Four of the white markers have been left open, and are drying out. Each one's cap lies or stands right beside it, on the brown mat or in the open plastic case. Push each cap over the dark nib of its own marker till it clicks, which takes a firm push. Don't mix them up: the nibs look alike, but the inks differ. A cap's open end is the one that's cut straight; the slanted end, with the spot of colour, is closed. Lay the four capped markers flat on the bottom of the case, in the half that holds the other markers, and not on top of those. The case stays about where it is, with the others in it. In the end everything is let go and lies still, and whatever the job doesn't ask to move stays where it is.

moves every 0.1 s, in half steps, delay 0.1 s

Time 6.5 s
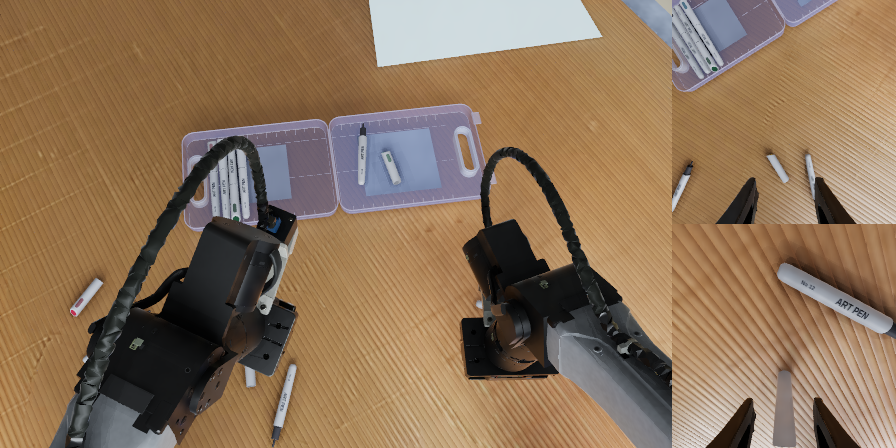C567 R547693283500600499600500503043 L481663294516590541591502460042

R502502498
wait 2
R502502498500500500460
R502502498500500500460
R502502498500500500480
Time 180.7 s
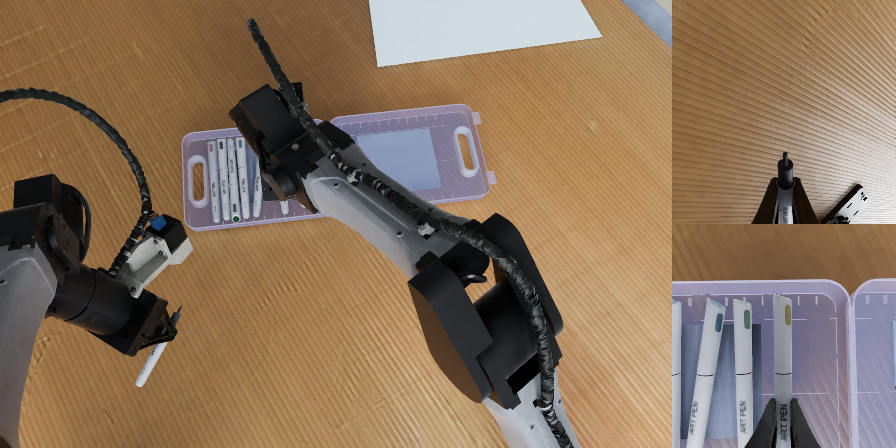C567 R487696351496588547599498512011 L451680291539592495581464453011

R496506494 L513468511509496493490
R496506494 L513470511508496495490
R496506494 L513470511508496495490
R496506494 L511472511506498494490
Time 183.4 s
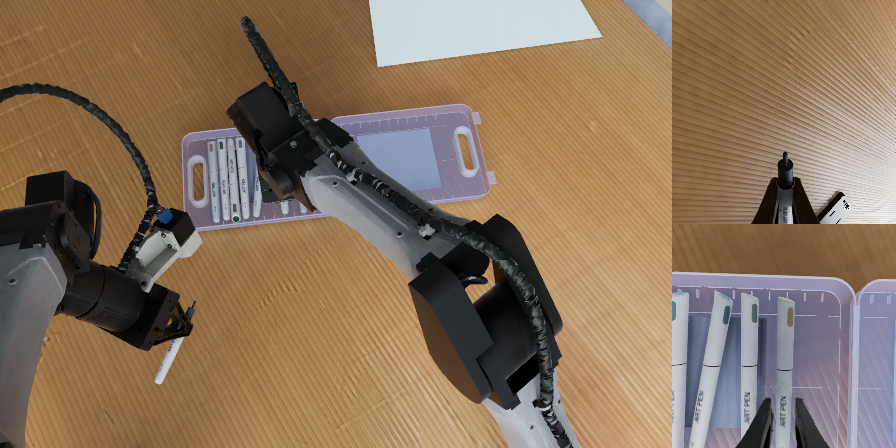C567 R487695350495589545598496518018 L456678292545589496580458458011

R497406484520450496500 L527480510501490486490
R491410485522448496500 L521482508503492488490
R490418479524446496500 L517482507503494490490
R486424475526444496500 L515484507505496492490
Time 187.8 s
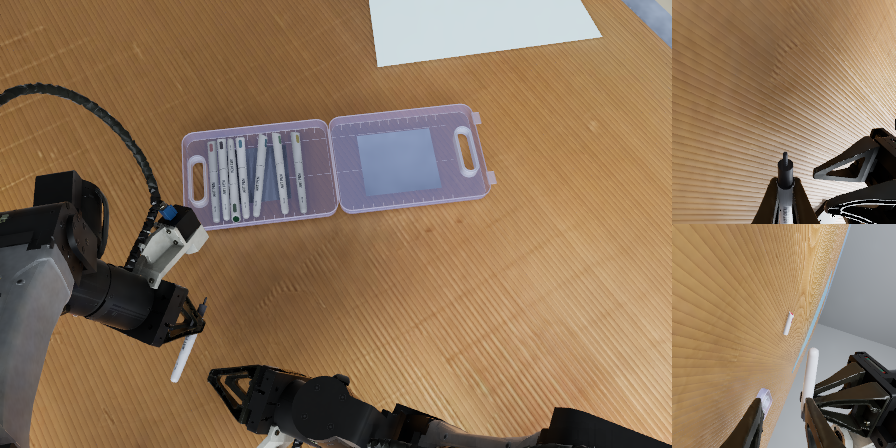C567 R466681279414535537459409492032 L460677293550587497580453462011

R483472515505500510500 L506486504
R487472513505500510500 L504488504
R489470513505500510500 L504490504
R489468511505500510500 L504492504
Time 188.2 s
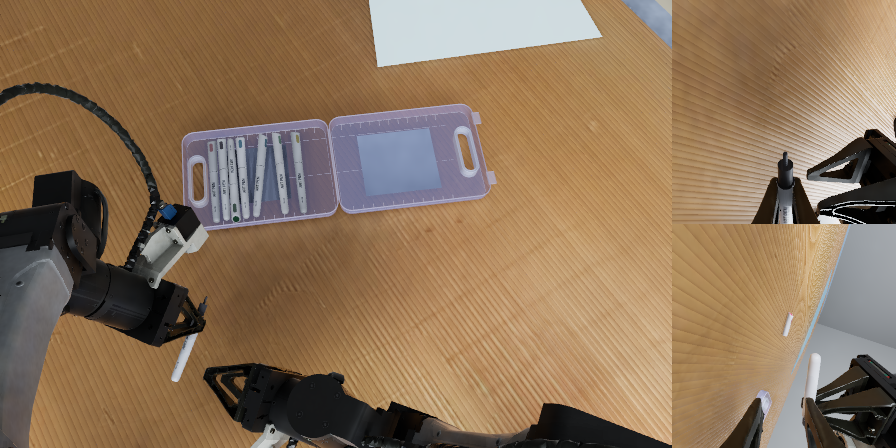C567 R465681279414535537459409492032 L460677293550586498580453462011

R489470511505500510500 L504492504
R489470511505500510500 L504492504
R489470511505500510500 L504492504
R489472511503500508500 L504492504
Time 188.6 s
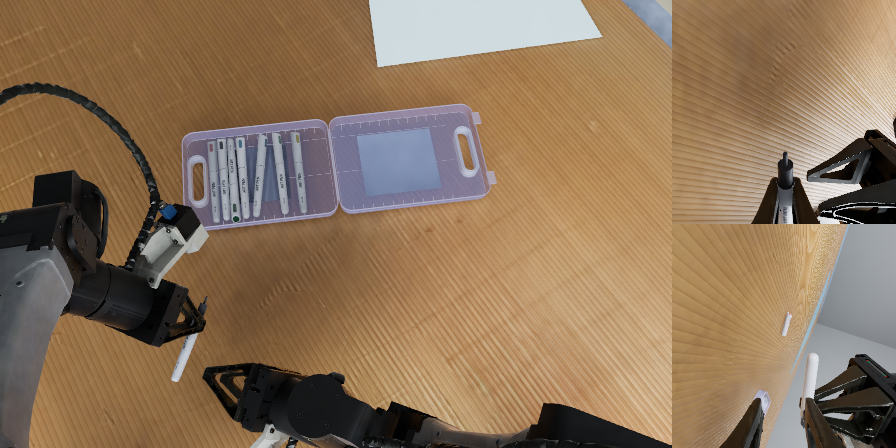C567 R465681279414535537460409492032 L460677293550586498580453462011

R489472511503500508500 L502492504
R491476511503500508500 L502492504
R495480510504500506500 L500494504
R495482508504500506500 L500496504
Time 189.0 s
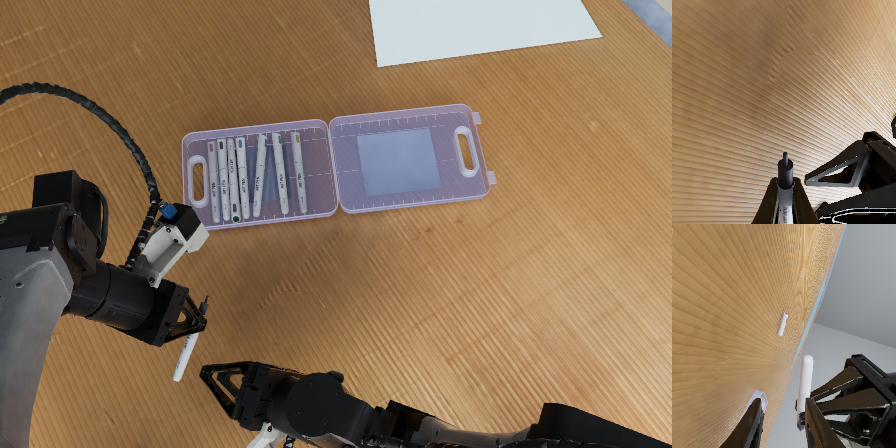C567 R464680279413533537461408491032 L460676293551586498579452462011

R495482508504500506500 L500496504
R495482508 L500496504
R495484508 L500496504
R495484508 L500496504
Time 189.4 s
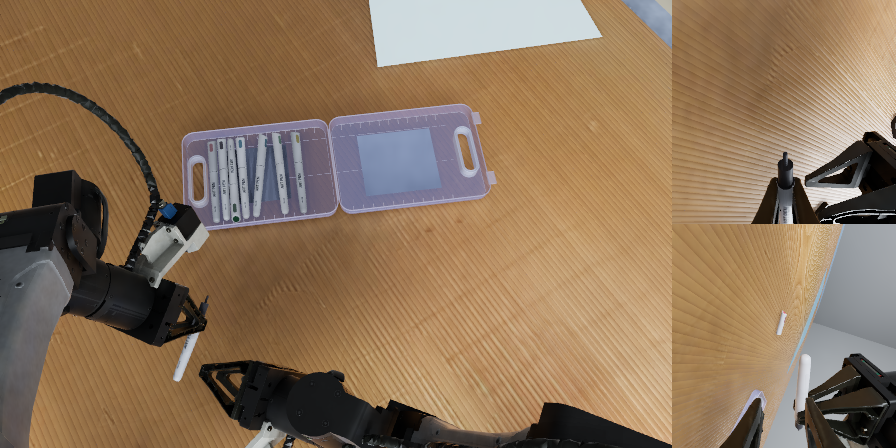C567 R464679280413533537462408491032 L460676293551586498579452462011

R495486508 L500496504
R495486508 L500496502
R495486508
R495484508
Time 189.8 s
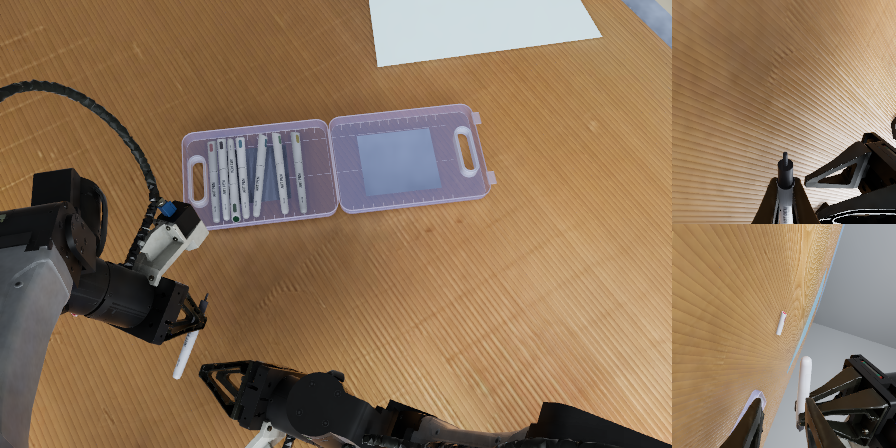C567 R464679280413532537462408491032 L460676294551586499579453462011

R495484508
R496486506
R496486506
R496486506
R496486506
R496488506
R496486506
R496488506
R496488506
R496488506
R498488506
R498488506
R489484507502500502514
R483480509502500504514
R475482510500500502508
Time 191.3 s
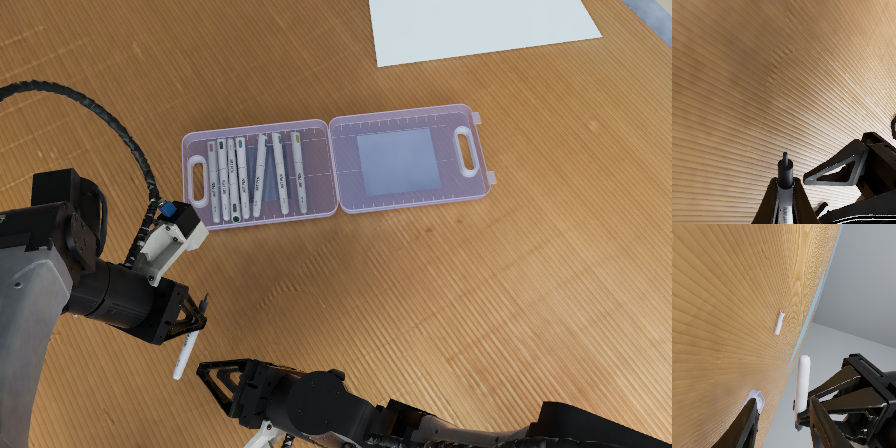C567 R463678280413531538463408490041 L460676293551586499579453462011

R473492512
R473504512
R475510512
R479512508
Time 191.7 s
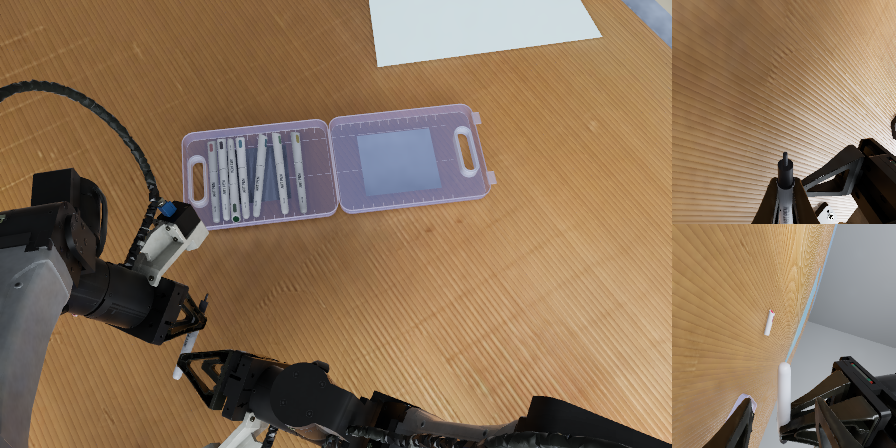C567 R459676282412529538464407490046 L460676293551586499579453462011

R481508507
R483506507
R483504509
R487504507
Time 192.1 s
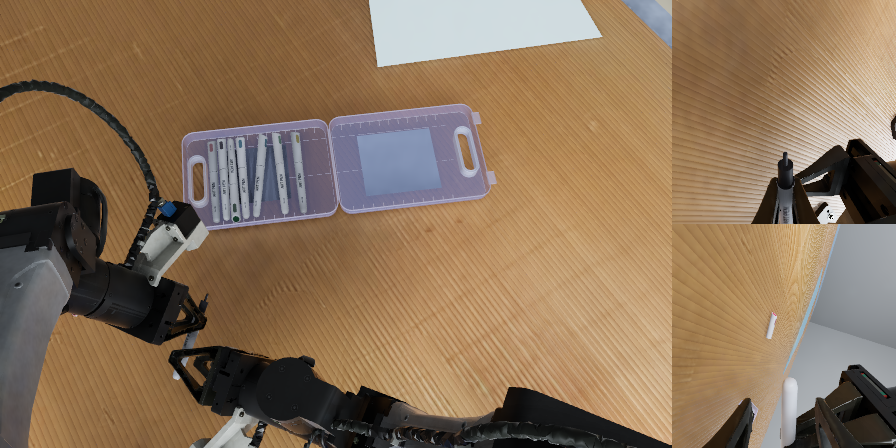C567 R456678283412530538463407490046 L460676293551586499579453462011

R487502507
R486502505
R488500505
R492498503
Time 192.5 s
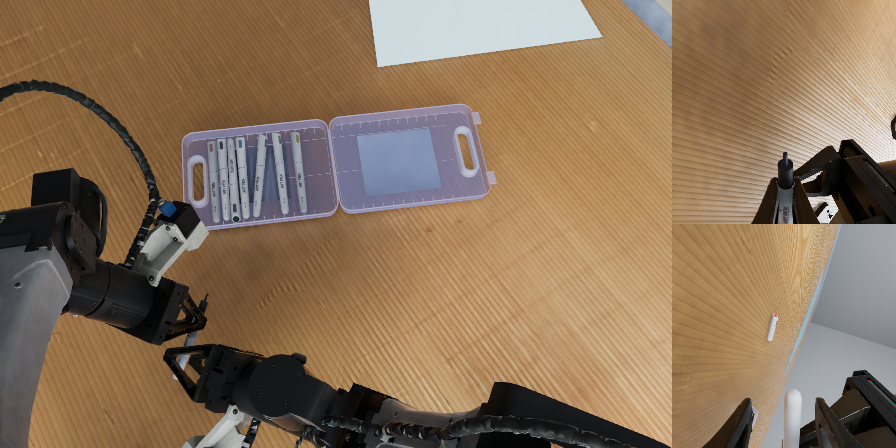C567 R454679284413531538463408490046 L460676293551586499579453462011

R496498502
R498498502
R498498502
R498496502
R496496502
R496498502
R498498502
R498496502
R496498502
R496496502
R496496502
R496496502500500502460
R496498500500500500460
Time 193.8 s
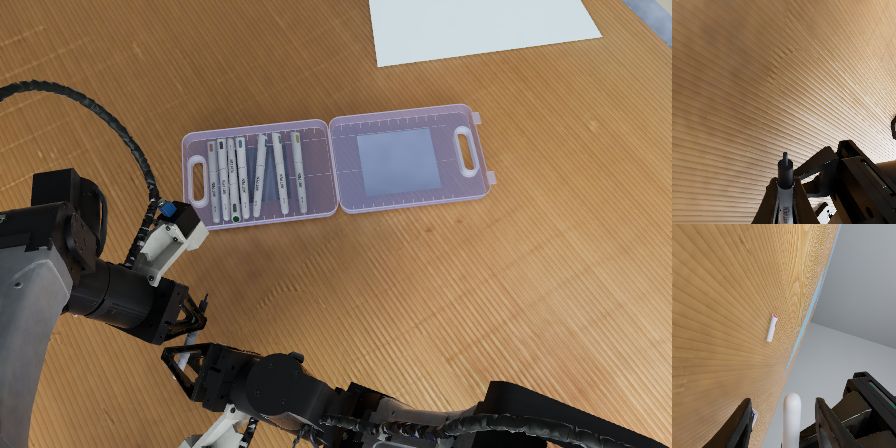C567 R454679284413531538463408490046 L460676293551586499579453462011

R498498502500500500475
R500506502498502498490
R502506502498502498490
R500506500498502498490
R502506502
R502506502
R502506504 L500502500498500500521
R502506504 L500500500498500500521
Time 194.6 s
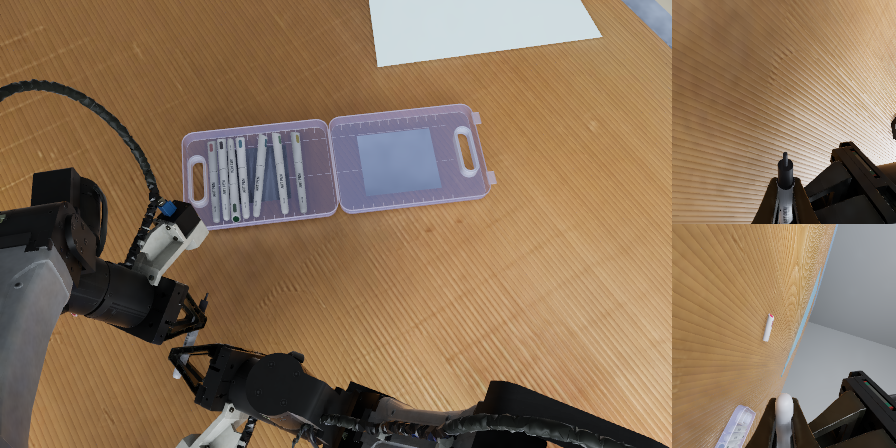C567 R453678284412529538465407490011 L460676294551586499579453461011

R502506504 L500500500498500500517
R502504504
R502504504
R502502504 L498502504
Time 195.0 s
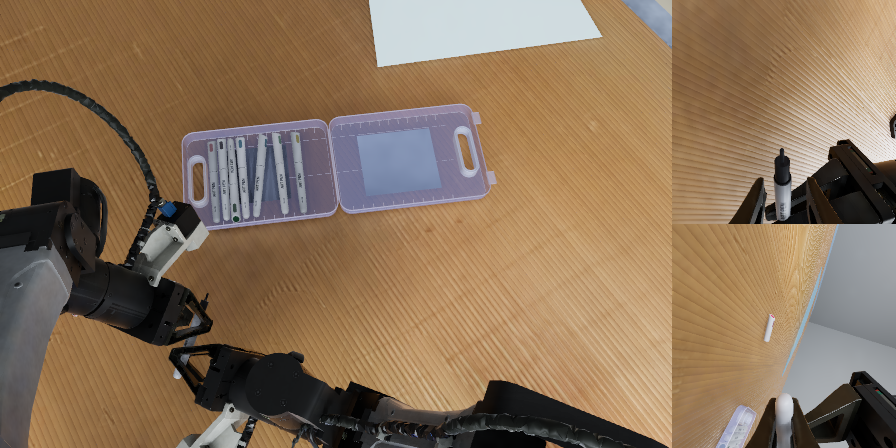C567 R453678284412530538464407490011 L461675293551586499579452462031

L488486503
L478468502
R515504507492504499490 L458466503506502504511
R531504513484508503490 L440474501511504511511
R555506518473512506490 L430496498511508517506
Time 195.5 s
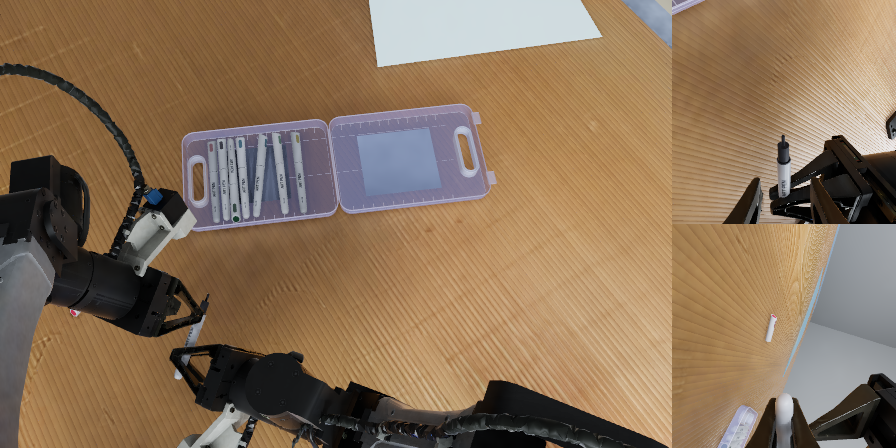C567 R454679285413531538464407491011 L457670295551586502580454462038

R572504522465516507490 L423510504514510521500
R579496520461516513490 L417518509514512525500
R575490518459516515490 L415526515514512525500
R575496516457516517490 L412530523514512527500
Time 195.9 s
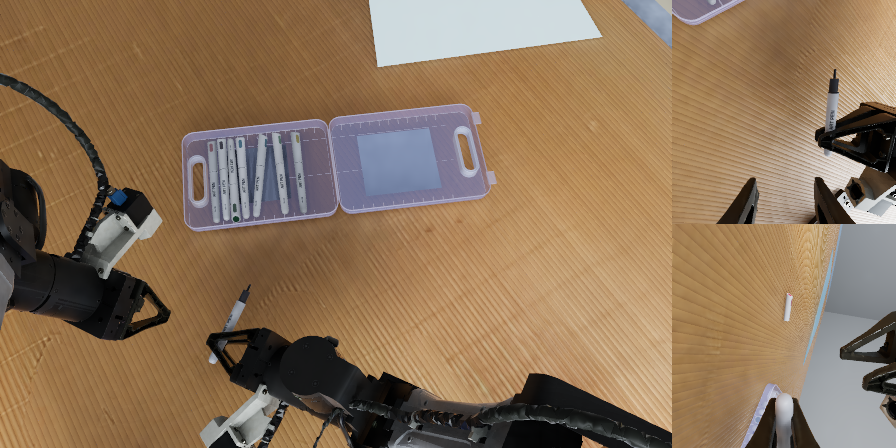C567 R465681290416535541465407509011 L447670295545589506582461459041

R573502514457516515490 L412538527514512525500
R573504512455516516490 L410542527512510525500
R573506510455516516490 L409542529512510525500
R573504510454516518490 L409542531512510527500
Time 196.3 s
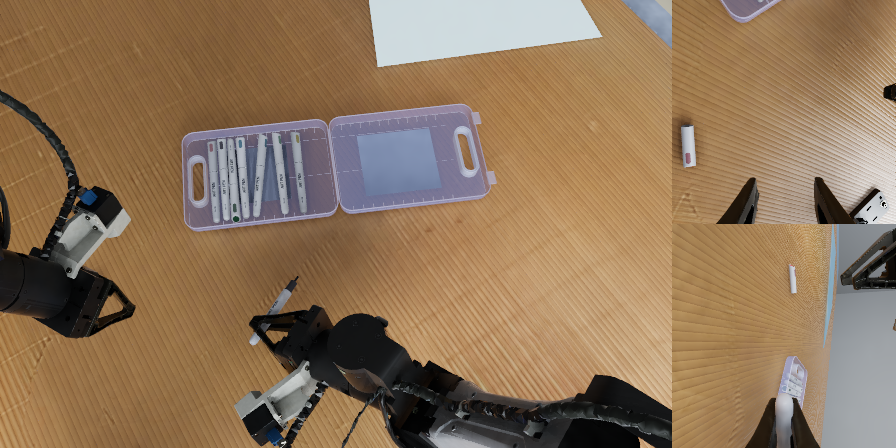C567 R475682294418538544473408528011 L438673298539592511584470455041

R572506508454516518490 L411542531512510529500
R560506503459512517490 L415544531510510531500
R546504496465508515490 L421542530510510531500
R533504491473504512490 L432538527508508527500
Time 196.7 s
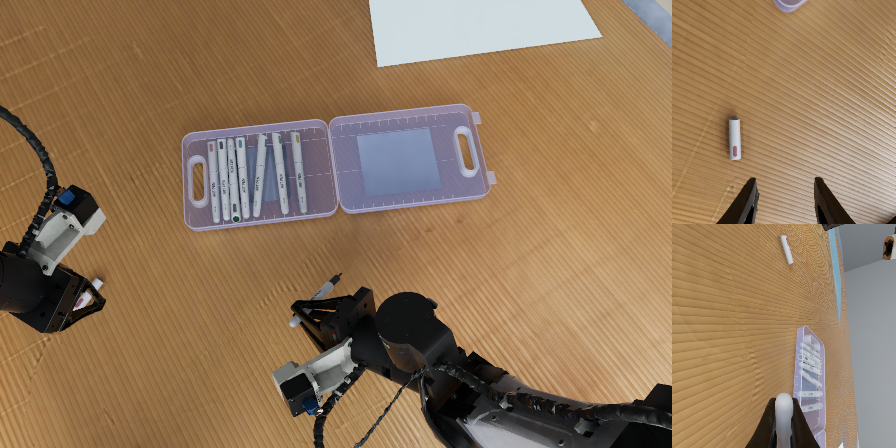C567 R488683299421540546486415550011 L426678302529595515586482452041

R527502488477502510490 L442538523508508529500
R523502490481502509490 L452538520506506529500
R519500489485502507490 L463538515504506524500
R515500489487500507490 L471540508501504518500
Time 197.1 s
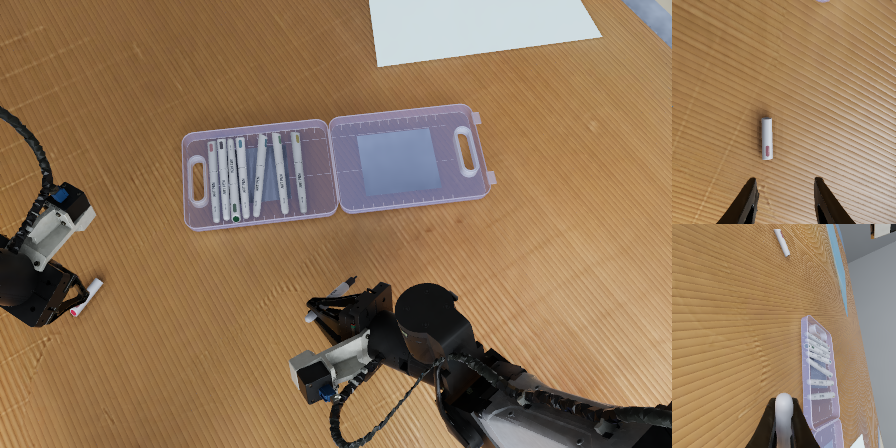C567 R492683300421541545491419558011 L420681305520596519586493449041

R513500489488500505490 L480540504499504514500
R513500491490500505490 L484538503497504510500
R513498491492500505490 L488540501495504508500
R513498491492500505490 L490540499495504508500
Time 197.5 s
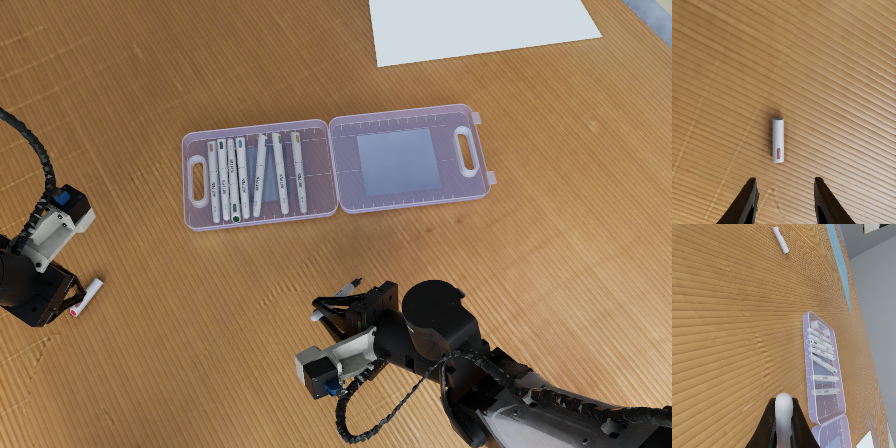C567 R494684300421542544493421561011 L418683306516597521586497449041

R511498489494500504490 L492540497495504508500
R507498489494498504490 L492538497496502506500
R505498488 L490532499496502506500
R505498488 L490528497496502506500
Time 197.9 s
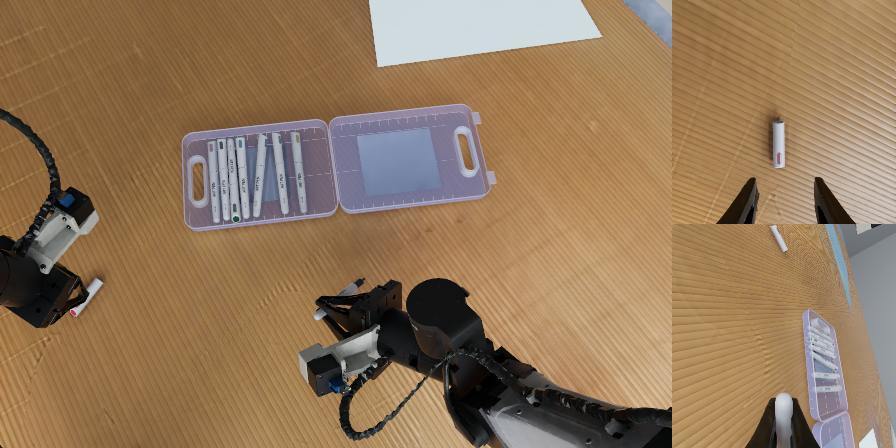C567 R495684300421542544494422563011 L418685306515597521586497448041

R505498488 L490528495496502506500
R505498490 L492526495496502506500
R505496490 L492526495496502506500
R505496490 L492526495496502506500
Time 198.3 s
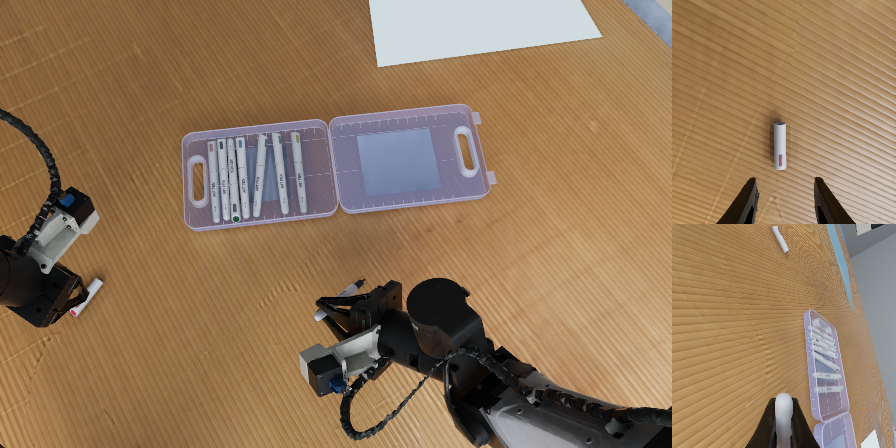C567 R495684300421542544494423563011 L418685307515597521586498448041

R505496490 L492524495496502506500
R505496490 L493524493494502506500
R505496490 L493524493494502506500
R505496490 L493524493494502506500
R505496490 L492524495494502506500
R505496490 L492524495496502506500
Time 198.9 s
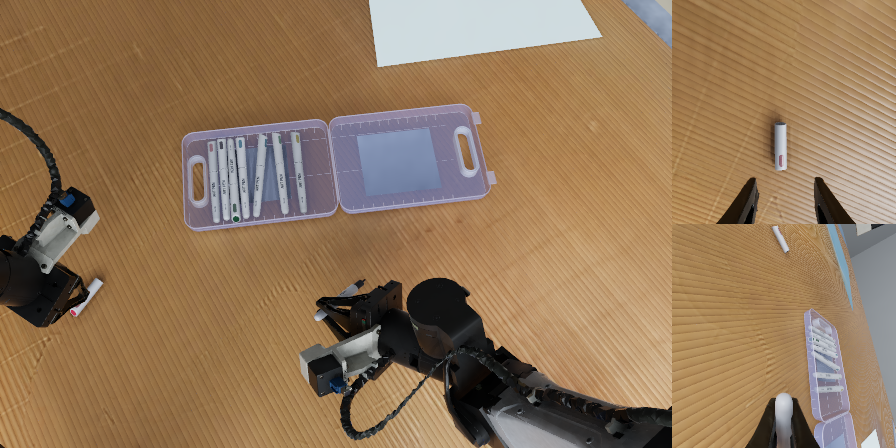C567 R495684300421542544494423563011 L418686307515597521586498448041

R503496492 L492522495496502504500
R503500492 L494518496
R503500492 L494516496
R503500492 L492516495
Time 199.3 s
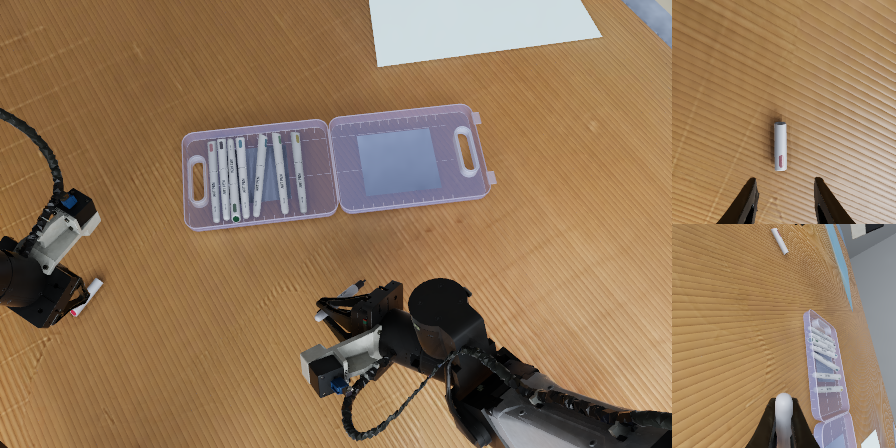C567 R495683300420542543494423563011 L418686306514597520586498448041

R503500492 L492516495
R503500492 L494516496
R503500492 L494516496
R503500492 L492516495
R502498494 L494516496
L494516496
L492516497
L494516496
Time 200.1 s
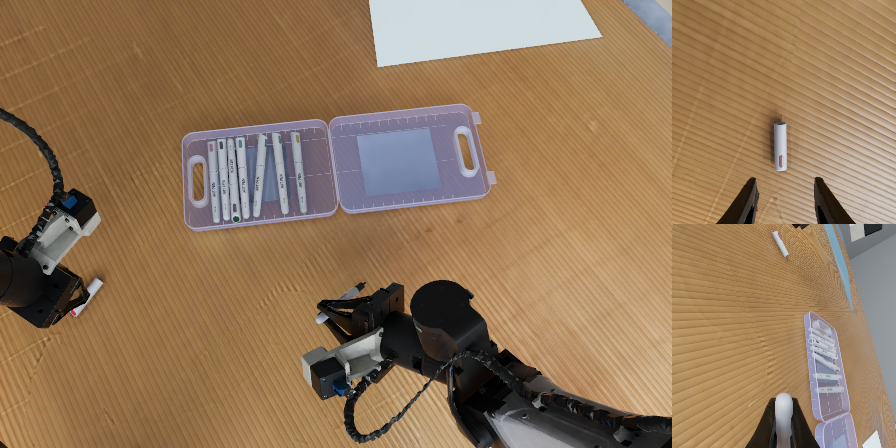C567 R495683299420542543494423564011 L418686306514597520586498448041

L492516495
R502498506492506503490 L492528497
R499492510483510507490 L492538499
R499484518473516510490 L492550499496500504500
R496476528467522513490 L492556501
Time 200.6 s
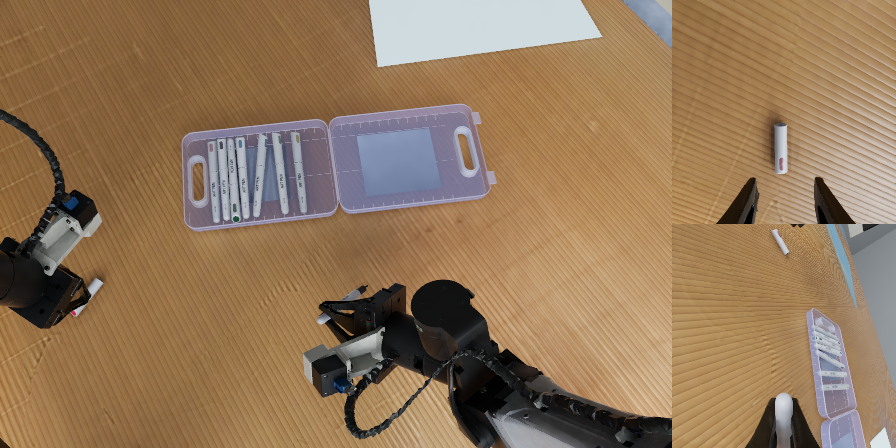C567 R496684299420543542497427568011 L418688306515597520585498448041

R493468536463526517490 L492552503
R493470536459526517490 L494546506
R495476532459528517490 L494538504
R498478528461526515490 L494532504
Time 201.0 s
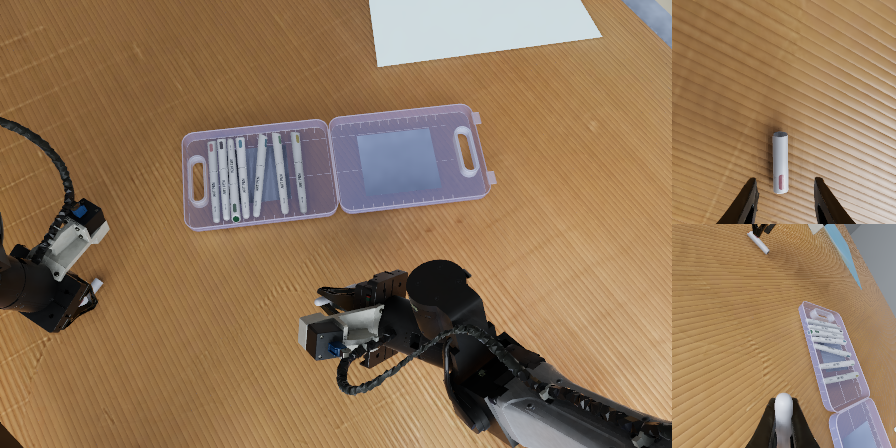C567 R495680303422545543510441580011 L418694307515597519585497448041

R498482522469522512490 L494526502
R498482524473520510490 L494524500
R498480524477518510490 L496524498
R498480524483516509490 L496524498
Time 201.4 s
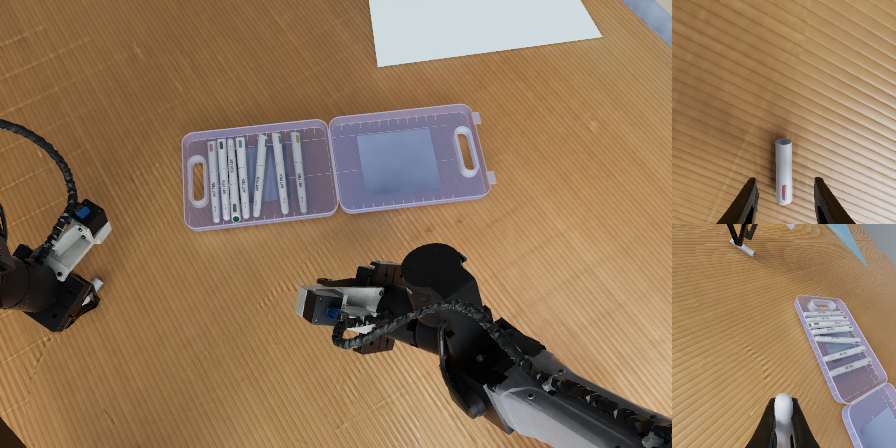C567 R495679305424548543521456587011 L418696307514597520585498448041

R496482522485514507490 L496522496
R496482520488512505490 L496520496
R496480520492512505490 L496518496
R496482520494510506490 L496518496
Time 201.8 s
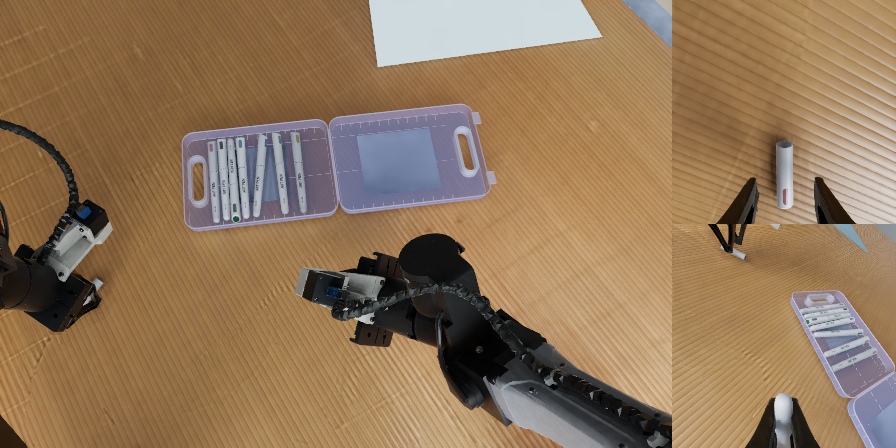C567 R495678306424550542527465590011 L418696308514597520585498448041

R497484518496510504490 L496518494
R496482520498508504490 L496518494
R496480520502506502490 L496518494
R497482518504506502490 L496518494
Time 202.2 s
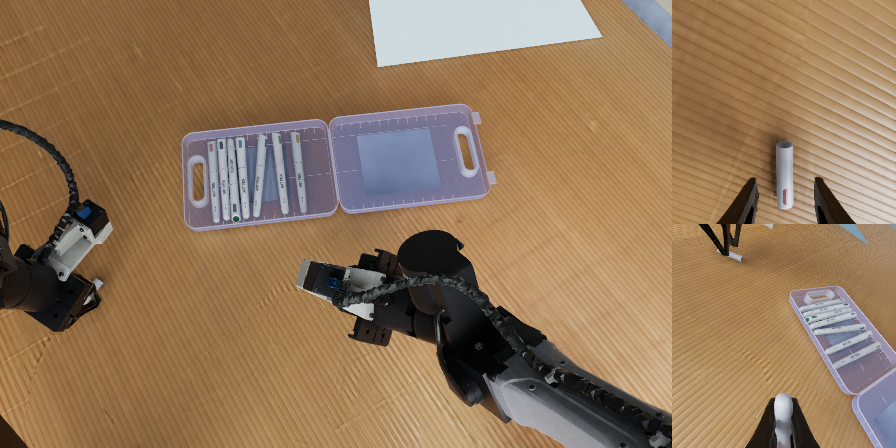C567 R495678306425551542531470590011 L418696308514597520585498448041

R495482518504504500490 L496518494
R495484518506504500490 L496516496
R495482518506504500490 L496510498
R495484518506504500490 L498504502
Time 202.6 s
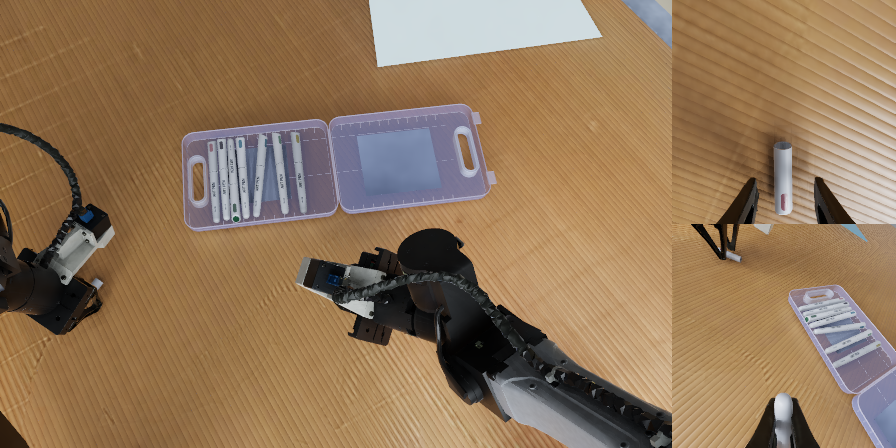C567 R495677306425551542531471590011 L417698307514597519585498448041

R495484518506504500490 L498500502
R495484516506504500490
R495484518506504500490
R495484518506502500490
R495484518506502500490
R495484516506502500490
R495484516506502500490
R495484516506502500490 L498502500
R495484516506502500490 L498504500
R495484516508502501490 L498504500
R497486514506502500490 L498504500
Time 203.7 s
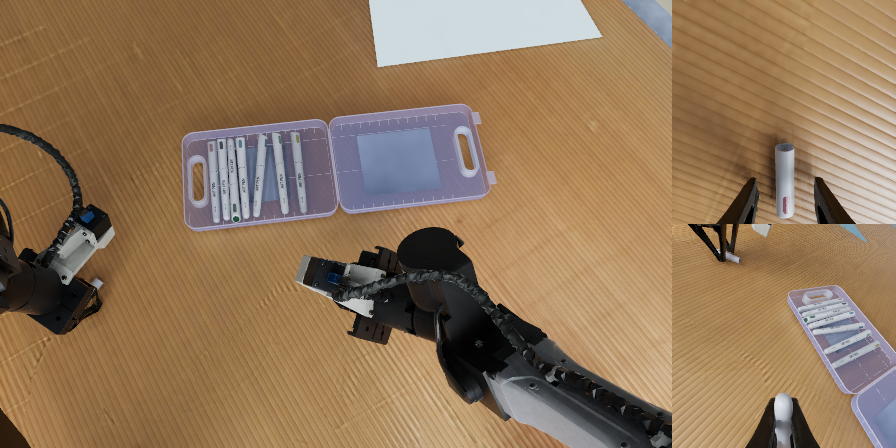C567 R495677307425551543532471590010 L417699307513597518585498448041

R499492510 L500500500
R499494508 L500496498
R499494508
R499496508
R499496508
R499496508
R499496508
R500496506
R500498506
R500500506
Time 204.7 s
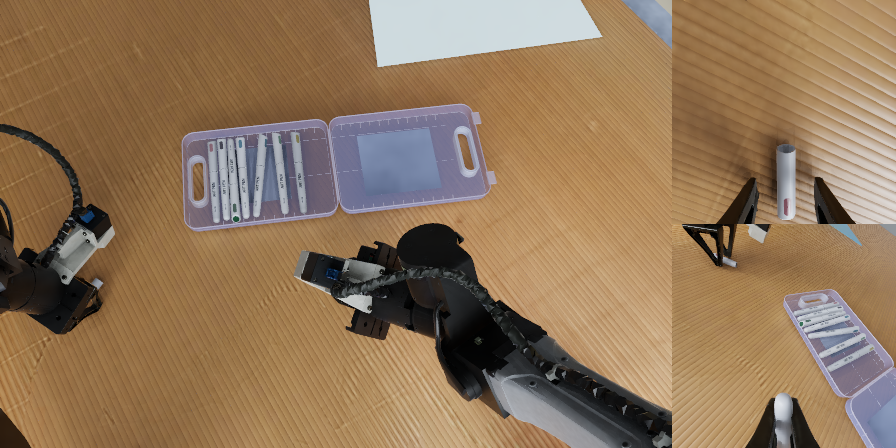C567 R494675308425550544533470590010 L417699307513597518585499448041

R500498506
R500500506
R500500506
R500500504
R500500506
R500500504
R500500504
R500500506
R500500504 L500498502502498500460
R500500504 L500498502502498500460
R500500504 L500498500502498500481
R500500504 L502500500500500500489
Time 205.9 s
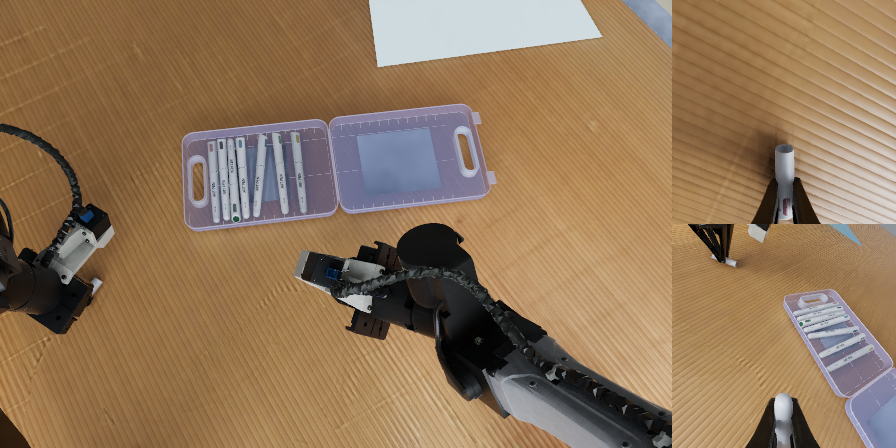C567 R494675308425550544533470590010 L417699307513597519586499448011

R500500504 L502500498500500500489
R500500504 L502500498500500500489
R499500508494506502490
R499502512485512507490
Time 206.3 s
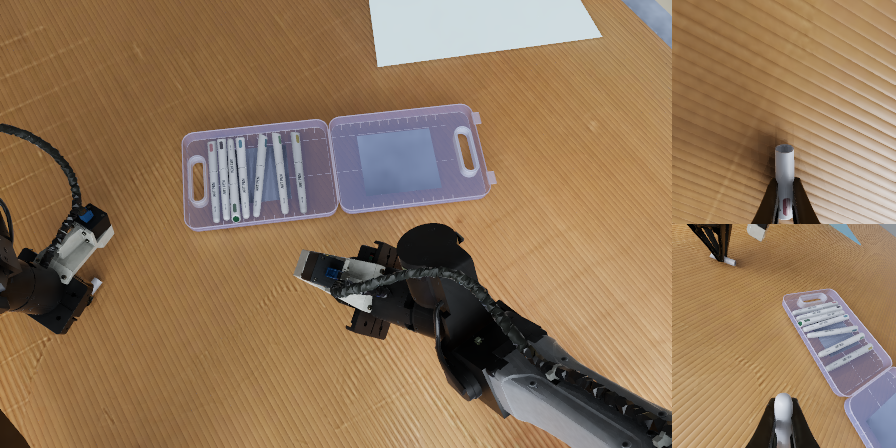C567 R495676308425550544533470590010 L417699307513597519586499448011

R499506518473520510490 L500480498
R502516520463526513490 L500460500
R504520522457530517490 L510440495497502488490
R506520525454532518490 L521424494494506477490
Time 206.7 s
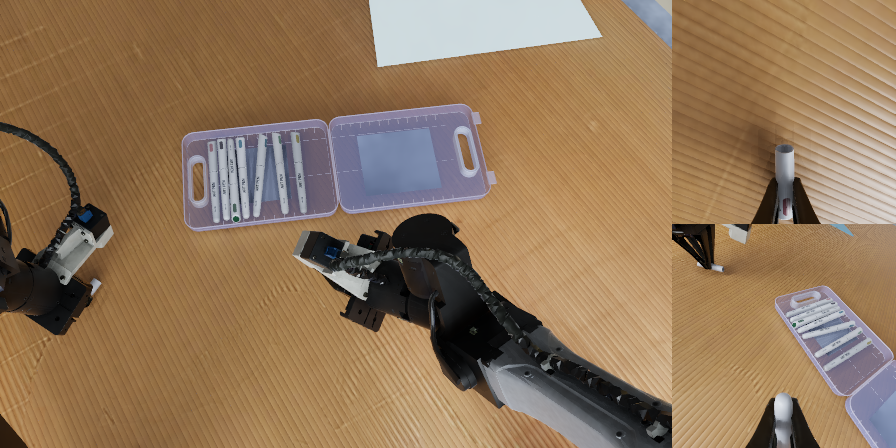C567 R494675311426550546540478589010 L417697306513597518586498449011

R508522525452532518490 L543432485492508469490
R506520527452532518490 L565448471489508463490
R506520527452532518490 L582468458485508461490
R506522525452532518490 L587472461487508463490
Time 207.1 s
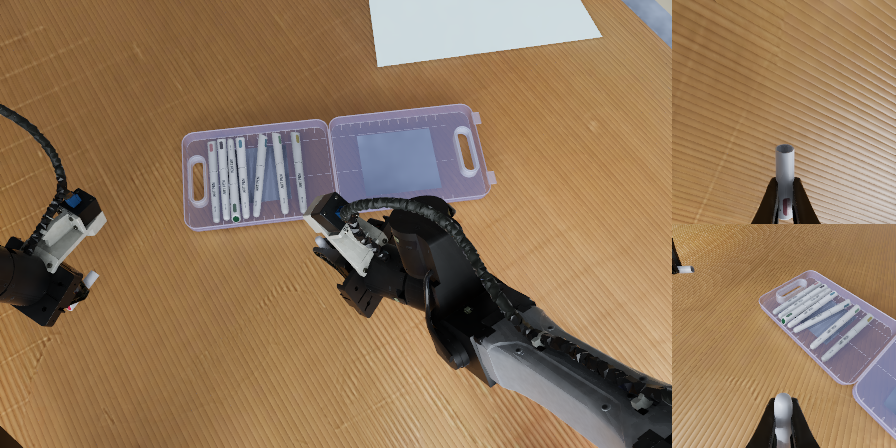C567 R495676316429553547556502583010 L421687305523596514585487448011

R506522523452534518490 L587474467491508467490
R506524523452534518490 L591476469492508469490
R506524523452534518490 L593484465490504469490
R506524525452534518490 L591488467488502469490
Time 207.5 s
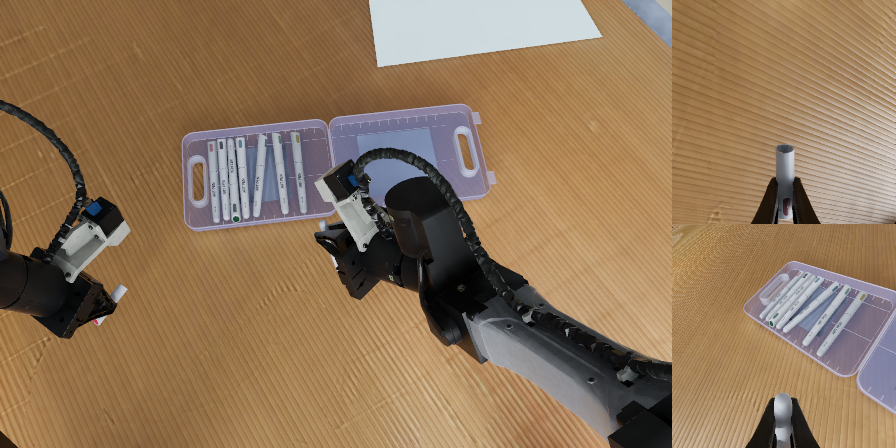C567 R495678321432556547567523570010 L432684300535593508580474446011

R508524523452536518490 L591492469486500471490
R506522523452536518490 L590492473486500471490
R506524521454536518490 L590492475486500471490
R506524521454536518490 L590492477484498471490
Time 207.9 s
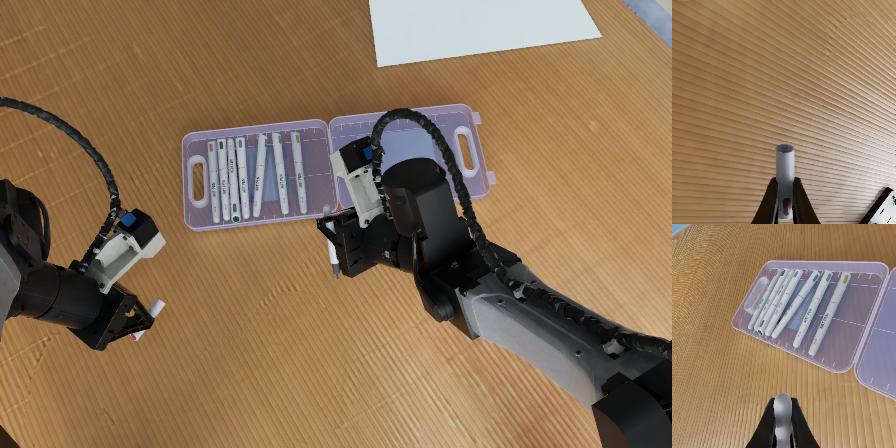C567 R495679325434559547574540554010 L443683296544590502576464446011

R507526517454538518490 L590492481484498471490
R507524517454538518490 L592492483482498470490
R505522514456538519490 L591492489480496468490
R505522514457538517490 L589492495476496468490
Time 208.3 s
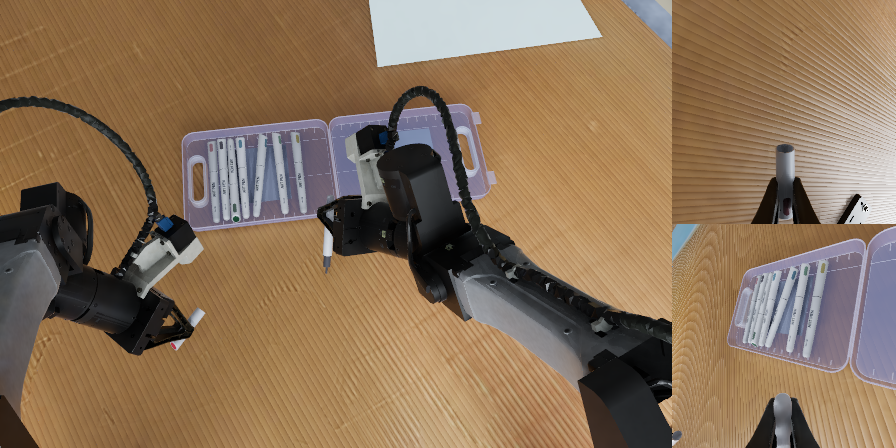C567 R496680329437562546577555532010 L455683293552585496571453448011

R506520506467530511490 L566496497480496472490
R504520504467530511490 L556500506478496474490
R506522504465532511490 L549498518478494474490
R504520502471526510490 L539496519482496478490
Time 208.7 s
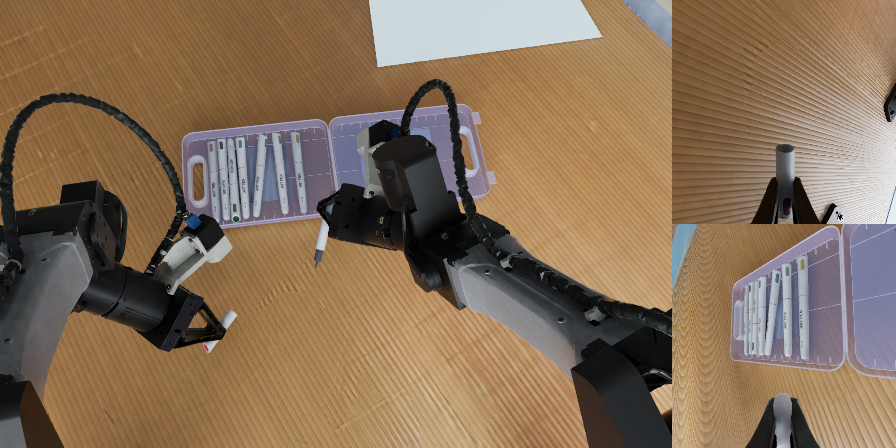C567 R496681331438564546575565510010 L465683292560579490567443452011

R502520500469528510490 L535494517485496481490
R500520498467530511490 L527494514489498485490
R496520496463536513490 L525494516491498487490
R496520494461538515490 L525496516491498489490
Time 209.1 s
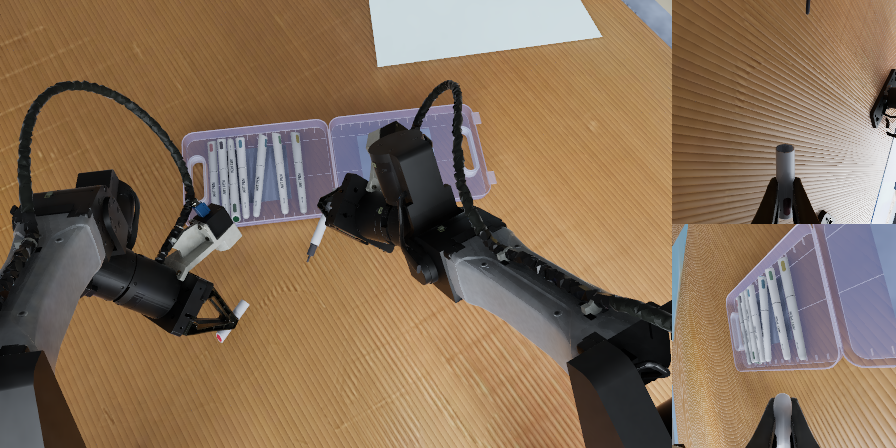C567 R496681333441567546570570489010 L469682295564575487564437456011

R495520488463536513490 L521498512491498489490
R491520483465532511490 L519500510493498489490
R489520481473522508490 L517500507493498491490
R488520479482516505490 L516500505493500491490
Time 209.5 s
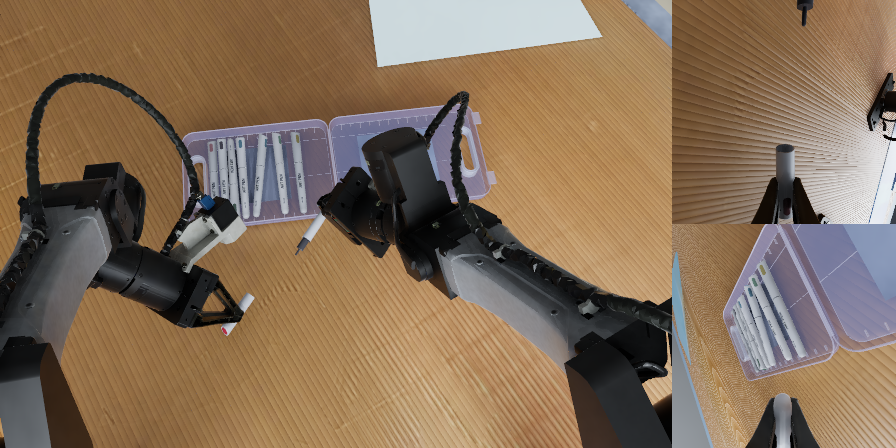C567 R496682333443569545562572469010 L470682297565575486564437456011

R491518481488510501490 L514500505493500491490
R492518479492506499490 L512502505495500492490
R492518477494502498490 L512502503493500491490
R494518477494502498490 L512502501493500491490
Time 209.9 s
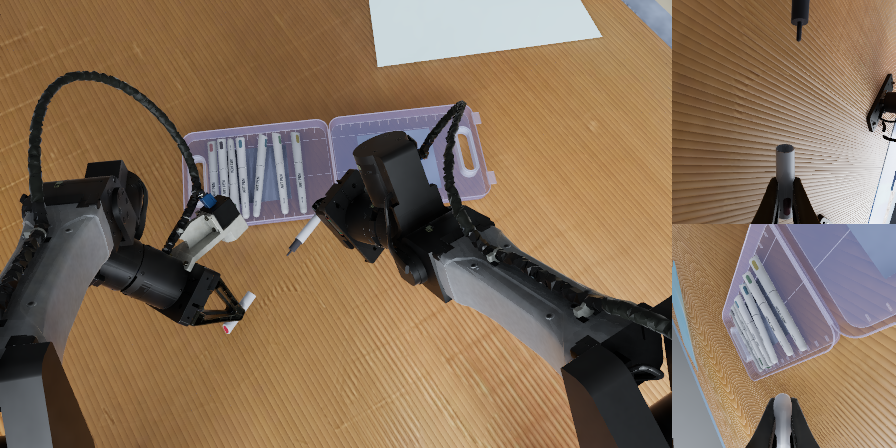C567 R494682331444570545558572461010 L471682297565575486564437456011

R494518475494500496490 L512502501493500491490
R498518480 L512502501493500491490
R499516482 L512502501493500491490
R501516482 L512502501493500491490
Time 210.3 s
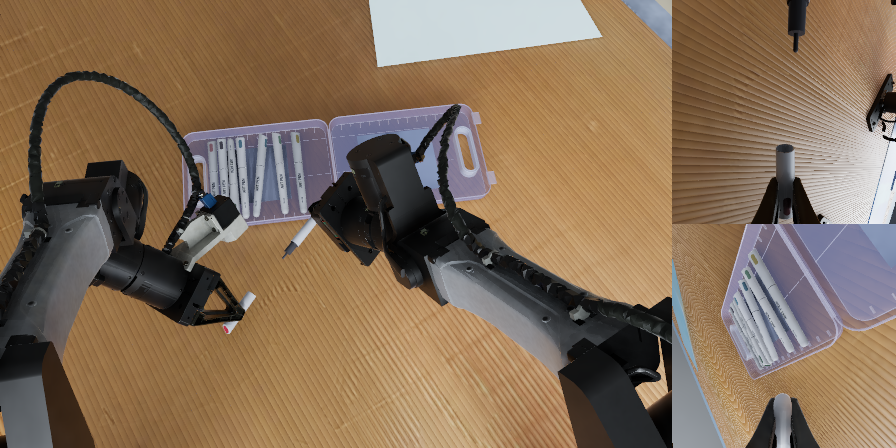C567 R493682331444570545558571460010 L471682297565575486564436457011

R501516482 L510502501495500492490
R501516482 L508498501498500494490
R501516482 L504496502
R501516482 L502496502
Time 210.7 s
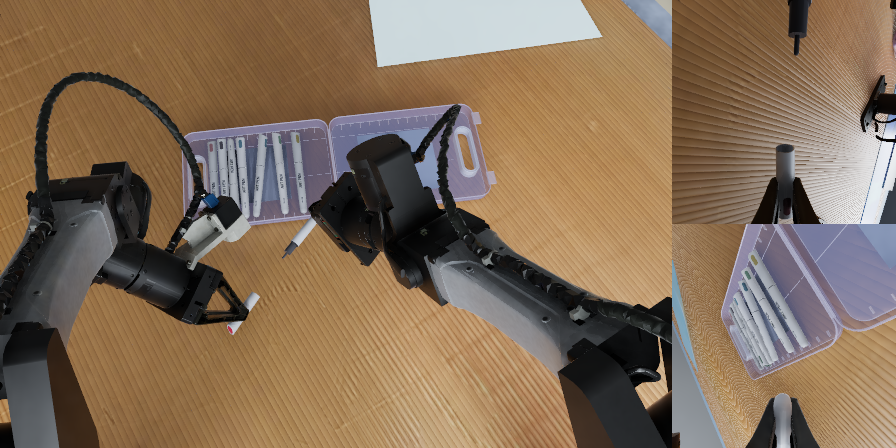C567 R493682331445570545558571460010 L472682297567572484562433459011

R501516484
R503510488
R502504494
hold
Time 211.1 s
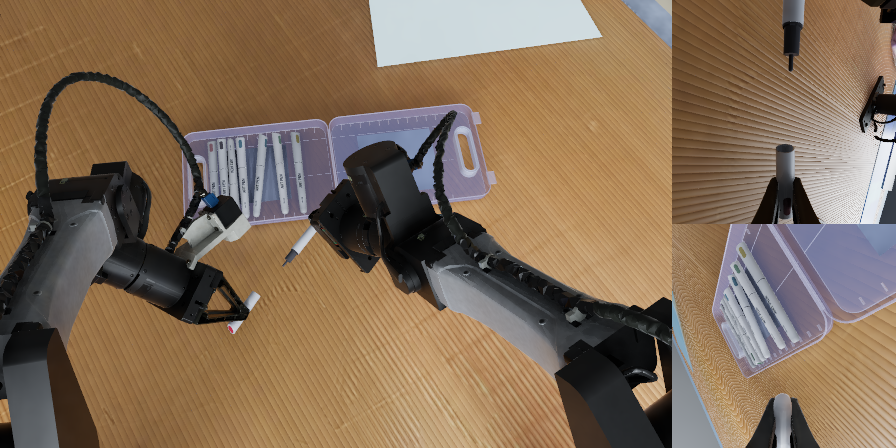C567 R493684329445572543559569459010 L472682298568572484562433459011

hold
hold
hold
hold
hold
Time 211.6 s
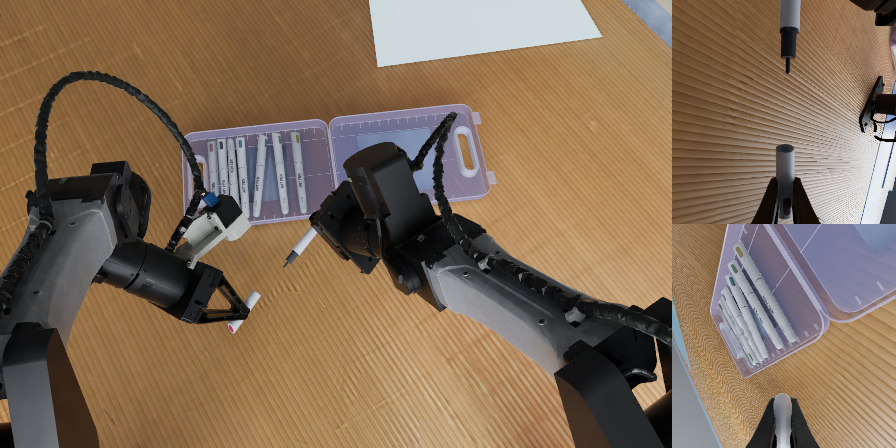C567 R493684328446572543559569459010 L472682298568572484561433458011

hold
R500496500
R494496498 L502500498
R491496493502498502490 L504502496
R491496493 L504502496
R490494495502496502490 L504502496
R488492497 L504502496
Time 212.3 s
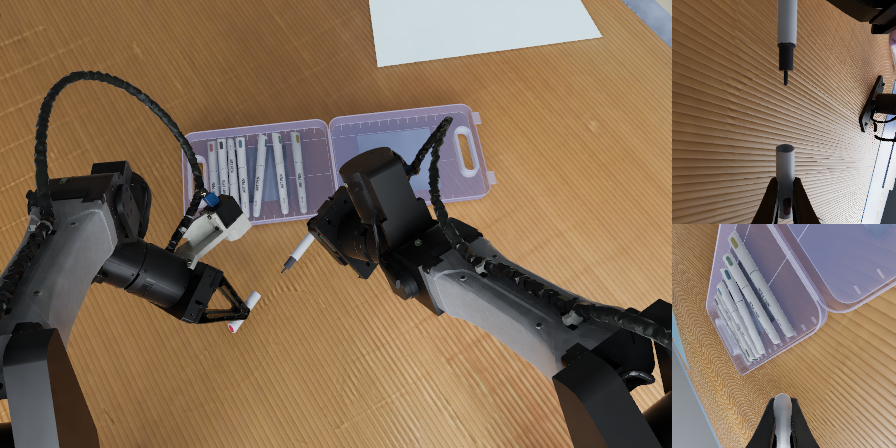C567 R492685327446573542560569459010 L472682298568572484561433458011

R488490499 L504502496
R490490499 L502502496
R494490504 L502502496
R496490506
